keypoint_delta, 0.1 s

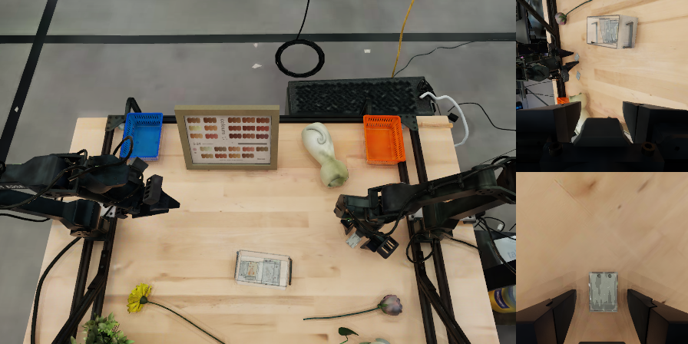R 257 1031 249, -15 97 -18, -69 2 73, 46. L -211 792 265, 75 66 -4, -66 75 3, 45. Camera 1047, -1 91 40, 100 1 0

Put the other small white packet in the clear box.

R501503500503500497497501504 L500500500497503500503497500
